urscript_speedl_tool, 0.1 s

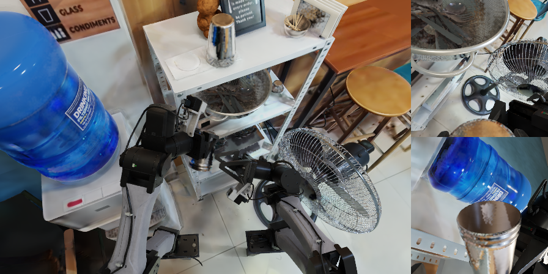R 30 625 273, -97 -24 11, 11 -77 -63, 92. L -9 558 324, 62 57 54, 77 -32 -55, 54. Camera 458, -2 87 50, 100 2 0

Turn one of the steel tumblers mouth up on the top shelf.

speedl(in_tool([0.023, 0.046, 0.097, -0.13, 0.08, -0.16]), a=5) # right
rq_move(0) # right
speedl(in_tool([0.008, -0.013, 0.008, 0.01, 0.02, -0.02]), a=5) # left
rq_move(218) # left
